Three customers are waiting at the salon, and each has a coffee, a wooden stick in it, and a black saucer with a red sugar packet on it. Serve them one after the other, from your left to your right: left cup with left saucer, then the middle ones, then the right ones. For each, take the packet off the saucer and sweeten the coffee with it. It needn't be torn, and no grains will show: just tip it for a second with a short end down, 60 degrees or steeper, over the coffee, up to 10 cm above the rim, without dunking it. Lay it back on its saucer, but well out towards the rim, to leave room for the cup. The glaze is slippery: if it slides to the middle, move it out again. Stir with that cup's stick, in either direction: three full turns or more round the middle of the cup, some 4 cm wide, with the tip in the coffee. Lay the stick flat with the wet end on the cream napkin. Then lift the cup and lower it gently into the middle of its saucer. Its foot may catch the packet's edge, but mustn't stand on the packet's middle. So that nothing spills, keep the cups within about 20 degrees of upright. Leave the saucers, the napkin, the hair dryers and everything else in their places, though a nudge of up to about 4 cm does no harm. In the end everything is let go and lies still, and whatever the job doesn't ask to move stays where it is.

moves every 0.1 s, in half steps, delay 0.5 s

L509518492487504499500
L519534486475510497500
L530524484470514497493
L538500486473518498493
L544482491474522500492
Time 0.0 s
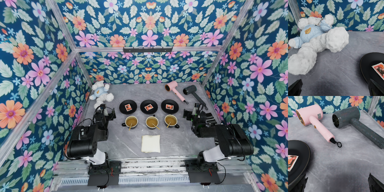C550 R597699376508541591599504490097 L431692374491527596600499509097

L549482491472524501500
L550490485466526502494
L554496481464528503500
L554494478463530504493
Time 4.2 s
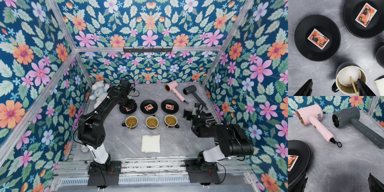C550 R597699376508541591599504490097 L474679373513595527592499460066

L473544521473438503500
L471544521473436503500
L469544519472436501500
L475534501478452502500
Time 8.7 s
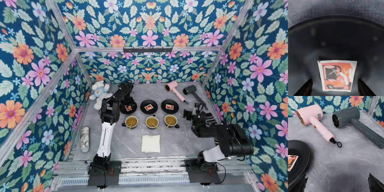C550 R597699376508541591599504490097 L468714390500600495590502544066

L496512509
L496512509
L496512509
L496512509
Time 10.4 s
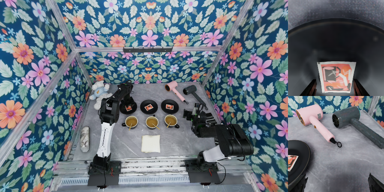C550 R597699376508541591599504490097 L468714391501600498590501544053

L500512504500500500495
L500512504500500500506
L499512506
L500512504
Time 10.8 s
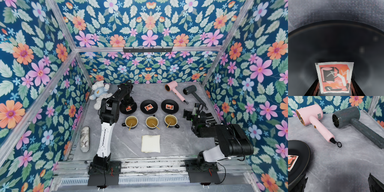C550 R597699376508541591599504490097 L468714391500600498590501544045

L500512504
L500512504
L500512504
L500512504
L500512504
L497490502
L494466499497500502500
L495442515508502505500
L497418533520502506500
L495404526532506513500
L498396515541510517500
L500380500551514518500
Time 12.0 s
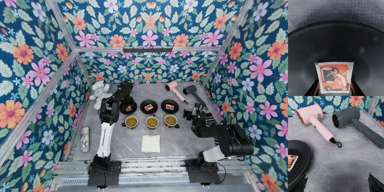C550 R597699376508541591599504490097 L468714391500600498590501544045

L511366498561518518500
L518366496567520517500
L518378496570520518500
L518392487567518517500
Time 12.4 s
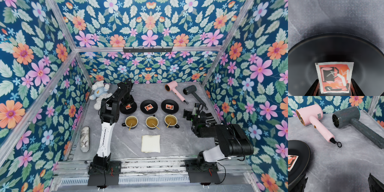C550 R597699376508541591599504490097 L466711394497600503590502544045

L518398487569516516500
L518400484571516515500
L521400480573516511500
L521402477575514510500
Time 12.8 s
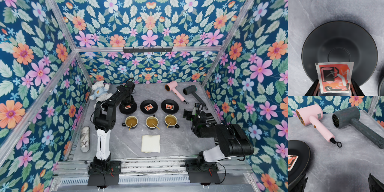C550 R597699376508541591599504490097 L468699387489597523593502536045

L523402476575514507500
L523404476574512506500
L524404474575512503500
L524408471575512500500
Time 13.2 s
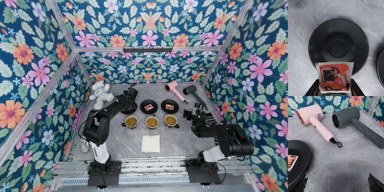C550 R597699376508541591599504490097 L470693379485587547596503527045

L523410469572510498500
L517414485559506496500
L515420490551504494500
L513432490542502492500
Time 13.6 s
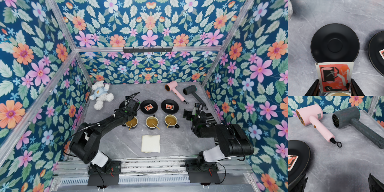C550 R597699376508541591599504490097 L473689369486571569598503517045

L512444481536504494500
L511446484532504494500
L508444490529502494500
L507448493524502492500
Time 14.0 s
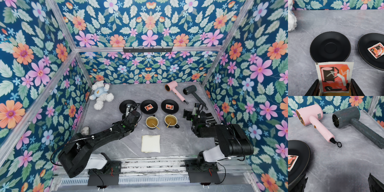C550 R597699376508541591599504490097 L476685361491550586600502509045

L506454494522502493500
L506458491519502493500
L506462491517502494500
L507462493517502494500
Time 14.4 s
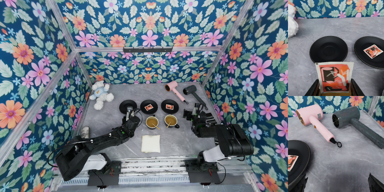C550 R597699376508541591599504490097 L478685358493543590600503506045

L505458497516502492500
L506456501516500492500
L505454504515500490500
L505456504514500492500
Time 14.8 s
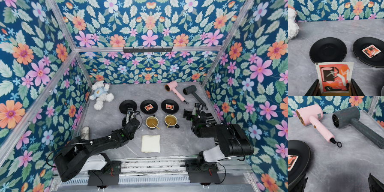C550 R597699376508541591599504490097 L478685356495539592600504504045

L504458502512500493500
L504460502512500493500
L504464502510500494500
L504476502507500496500
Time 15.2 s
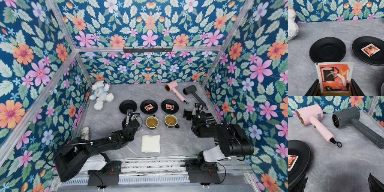C550 R597699376508541591599504490097 L478686355495538593600504503045

L504488502
L504492502
L504494502
L502494503
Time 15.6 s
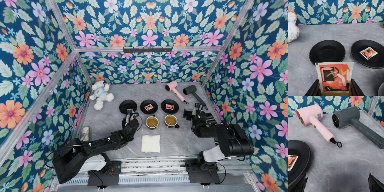C550 R597699376508541591599504490097 L478683355496535594600502503045

L502494503
L504494502
L501496502
hold
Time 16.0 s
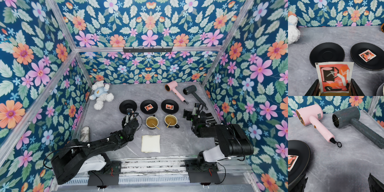C550 R597699376508541591599504490097 L478681355496533594600501503045

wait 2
L503518505486504497500
L508536509472508496500
L509544525457508491500
L505556535444506490500
L503564538437508490500
L504572533432510489500
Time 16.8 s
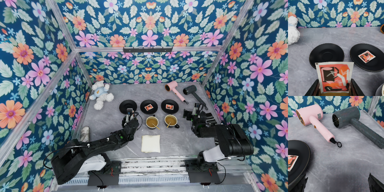C550 R597699376508541591599504490097 L479680355497532595600501503045

L505574527429512488500
L505574523428512486500
L504574518428514486500
L505572516428514486500
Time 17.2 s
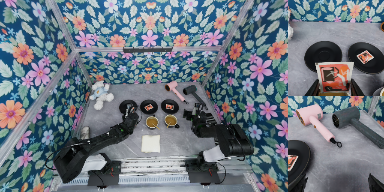C550 R597699376508541591599504490097 L479680362500545589600495503045

L506572513427514484500
L505570508427514484500
L503570505427516484500
L503568501428518486500
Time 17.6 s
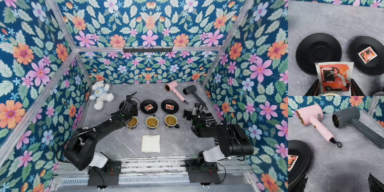C550 R597699376508541591599504490097 L479685373505567574599489503045

L502570499428518486500
L501570494427520484500
L500574493431518484500
L500576493436516484500
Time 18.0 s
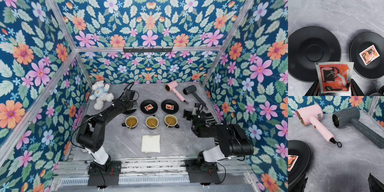C550 R597699376508541591599504490097 L479690382514584552598481504045

L502576480445514487500
L503572475456512490500
L501570457462508493500
L501570452469506496500
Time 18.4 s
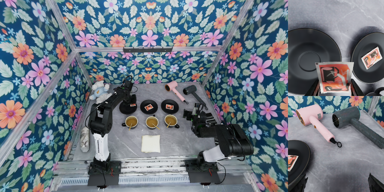C550 R597699376508541591599504490097 L479696392523593529597476503045

L500554458475502497500
L497546462477502498500
L497542464480500498500
L497542464480500498500
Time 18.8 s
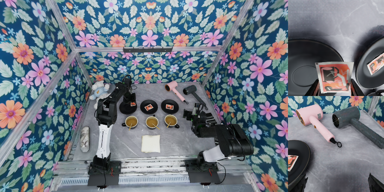C550 R597699376508541591599504490097 L479704397528595511596471502045

L495542458477500498516
L494538457476500499516
L490506461478500499510
L483474466479500501500
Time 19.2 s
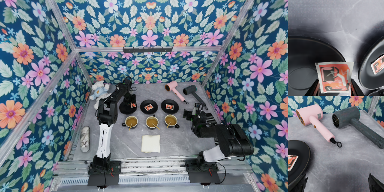C550 R597699376508541591599504490097 L480707395529595508596470501045

L486446478486500500500
L489430490493500497500
L494456483492500498500
L495484473486500500500
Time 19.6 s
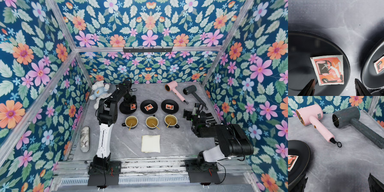C550 R597699376508541591599504490097 L479709393530595504595470502059

L496500472486500500500
L498500478487500499500
L500502481490500499500
L498502482490500499500
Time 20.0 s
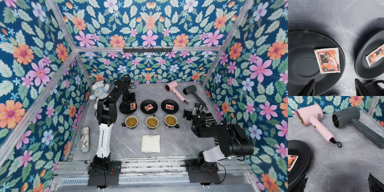C550 R597699376508541591599504490097 L478700395530595505595470502059

L499504487492500498500
L499502491
L500504496
L499506498
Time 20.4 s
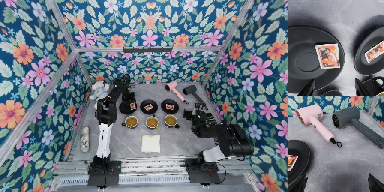C550 R597699376508541591599504490097 L478699393530595503595470503059

L500506500
L500506500
L500504500
hold
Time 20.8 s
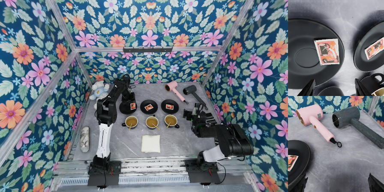C550 R597699376508541591599504490097 L478698391530595500595470504059

hold
hold
L492492484506500513495
L484484467510502527495
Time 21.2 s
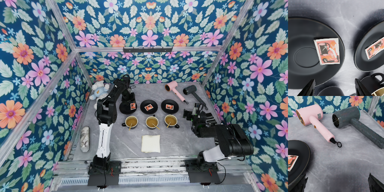C550 R597699376508541591599504490097 L478699391530595499595470504059

L486474440512504535492
L494446433519506535492
L502434428523508533494
L500444451521504527500
L493458448520502528492
L491470440516502530495
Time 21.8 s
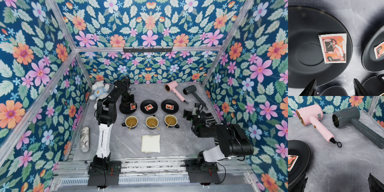C550 R597699376508541591599504490097 L475702387524597496597476504054

L487470423516504533495
L493464440517504527500
L495462442520504525495
L491468437521502527494
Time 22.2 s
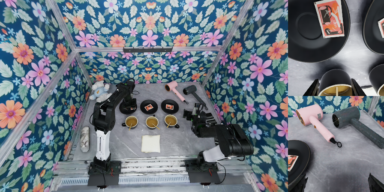C550 R597699376508541591599504490097 L477695375511599500599489496046

L489472422519504531500
L492470439519502523500
L492470441517500520500
L488474439515498517500
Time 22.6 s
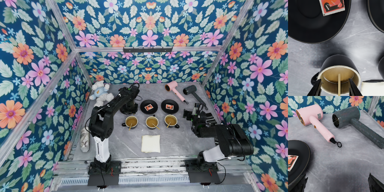C550 R597699376508541591599504490097 L478693363498600503599502490039

L485476434513498518500
L488476439511500514500
L486478452512498511500
L486482462510496508500
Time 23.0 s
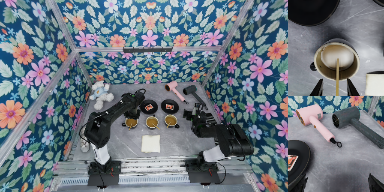C550 R597699376508541591599504490097 L480690352488599509598513484034

L486486466507496507500
L486486471506498506500
L489486474505498504500
L487486475507498503500
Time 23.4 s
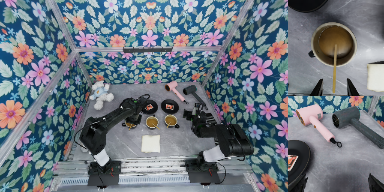C550 R597699376508541591599504490097 L481688342483598513596519481034

L489486474506498501500
L490488473
L491488478
L489490483
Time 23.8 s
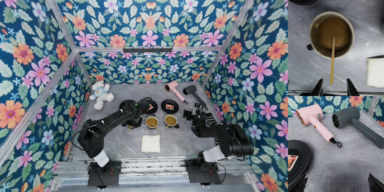C550 R597699376508541591599504490097 L481687338482597513596520480034

L487492487
L485492488
L485492488
L486490490
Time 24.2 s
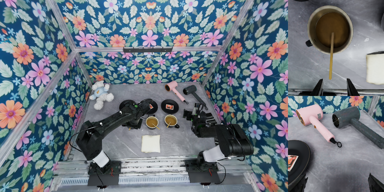C550 R597699376508541591599504490097 L482687335482598514596520480034

L490490492
L493494497
L493500500
L494502501
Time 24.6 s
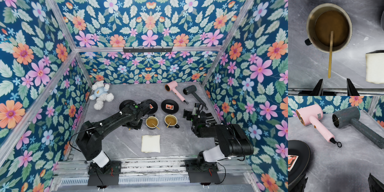C550 R597699376508541591599504490097 L482687335482597513596520480034

hold
hold
hold
hold
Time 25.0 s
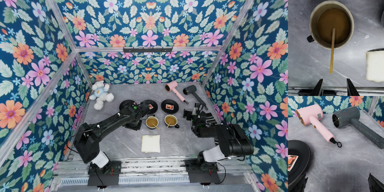C550 R597699376508541591599504490097 L481685333482597515596520482034

L495518503500506500500
L489532505500510500500
L488540507499512498500
L497528514502512496500
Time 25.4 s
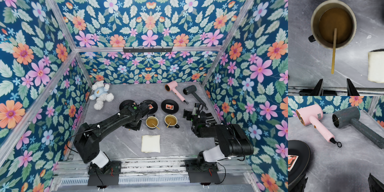C550 R597699376508541591599504490097 L480686333481597515596522482034

L506522520506508494500
L509520518506506494500
L506520517504506495500
L503518517504504495500
L505518516504504495500
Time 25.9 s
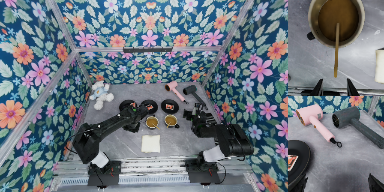C550 R597699376508541591599504490097 L477691331479597513595524479034

L505518516504504495500
L505518516502504496500
L506512513
L507508512
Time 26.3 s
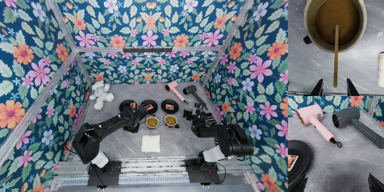C550 R597699376508541591599504490097 L477694333480597514595523477034

L506506510
L505506508
L505506508
L504506507
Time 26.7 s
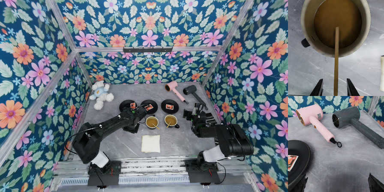C550 R597699376508541591599504490097 L476696333480597515595523477034

L504506507
L504506502
L503506501
L502506499
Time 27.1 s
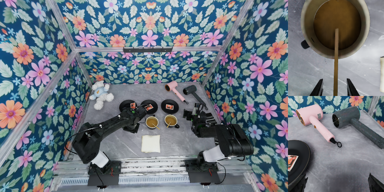C550 R597699376508541591599504490097 L476696334481597515595522477034

L502504499
hold
hold
hold
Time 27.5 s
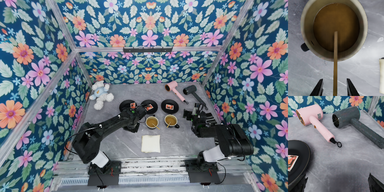C550 R597699376508541591599504490097 L477696335482597516595522476034

hold
L502498499500500500466
L502498499500500500466
L502498499500500500486
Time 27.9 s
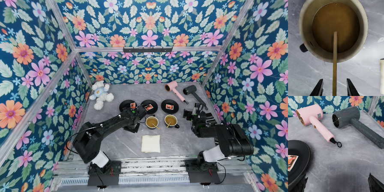C550 R597699376508541591599504490097 L477697335482597516594522476034

hold
hold
hold
L498500497498502501496
L495500496497506502496
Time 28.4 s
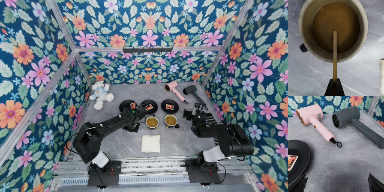C550 R597699376508541591599504490097 L477697335482597516594522476005

L488492496494516506496
L481486496492526510496
L474478500487536513496
L466472502485540517496
L464468506485544517496
L465470508484548519496
L464472511485550521496
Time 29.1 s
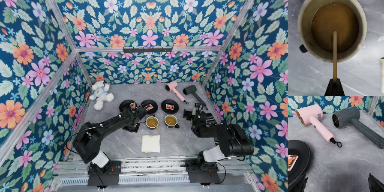C550 R597699376508541591599504490097 L477697335481597516593522472005

L465474512485550521496
L466476517483550522496
L467476518483550522496
L469476519483550522496
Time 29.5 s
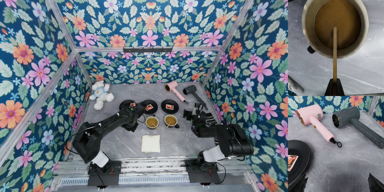C550 R597699376508541591599504490097 L473694336479597513585525454005

L471476518483552522496
L472476520484552524496
L473478521484550524496
L476478522483550522496
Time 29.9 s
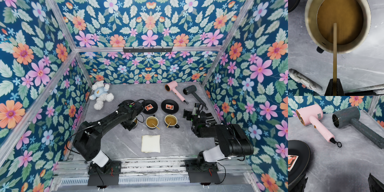C550 R597699376508541591599504490097 L469691338474596511571527435005

L477478524485548521496
L480478524485548521496
L483480525483550522496
L485482526483550522496
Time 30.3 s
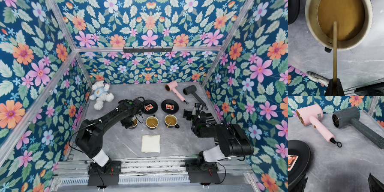C550 R597699376508541591599504490097 L467689341468594511551527418005

L487482525483550522496
L489482524483548522496
L490482525483546522496
L490486518488534519496
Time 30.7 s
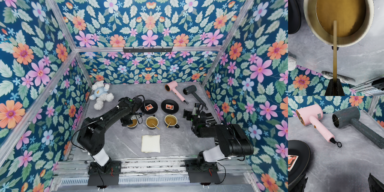C550 R597699376508541591599504490097 L465687344463592512528524407005

L492488514489532516496
L494486513489530516496
L498486515491530515496
L499488517492528514496
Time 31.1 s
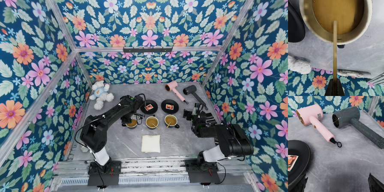C550 R597699376508541591599504490097 L464685348458590515504518402005

L500490514491526513496
L500490512495518510496
L500492507495512508496
L498492504497508507496
